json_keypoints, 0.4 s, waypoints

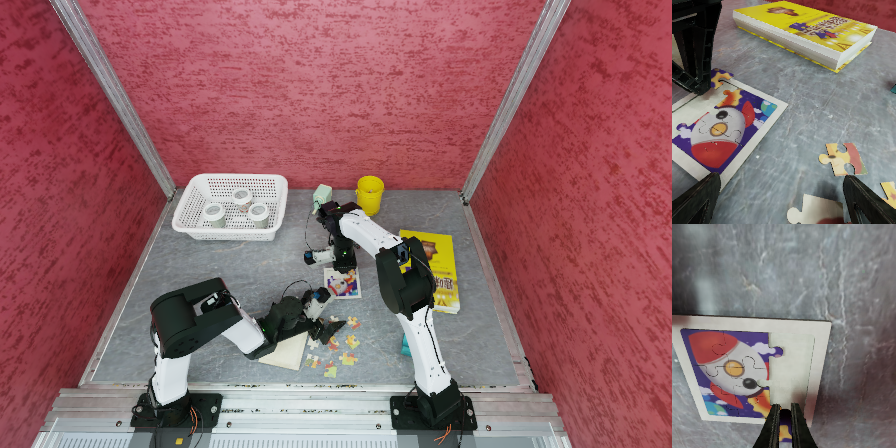R 377 -93 35, -3 -2 -100, 99 11 -4, 8. L 249 -63 19, 49 -77 -41, -83 -55 5, 93. Camera -118 -66 866, 63 0 -78, 1 -100 1
{"right": {"points": [380.8, -90.5, 154.8, 363.0, -94.2, 35.4, 390.3, -91.1, 34.4]}, "left": {"points": [190.3, 29.2, 68.2, 201.6, -94.5, 21.7, 295.7, -32.3, 16.3]}}

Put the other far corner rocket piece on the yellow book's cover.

{"right": {"points": [385.9, -110.1, 175.3, 371.6, -113.0, 55.7, 392.4, -112.4, 55.0]}, "left": {"points": [188.7, 30.5, 62.6, 198.2, -92.3, 13.4, 292.3, -29.9, 5.8]}}
